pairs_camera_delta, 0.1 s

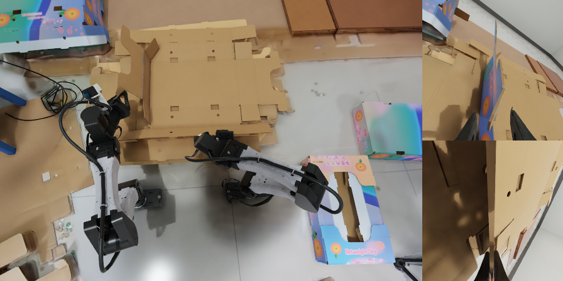R 60 -27 947, 12 -48 87, -1 -88 -48, 3. L -325 -161 856, 9 -82 56, 86 -22 -46, 35. Camera 1017, 3 -36 -93

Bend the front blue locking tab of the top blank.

R: grip=-3 | L: position x=+4 y=-6 z=+5 rotation rx=-0.6 ry=+0.0 rz=+0.2 grip=-12
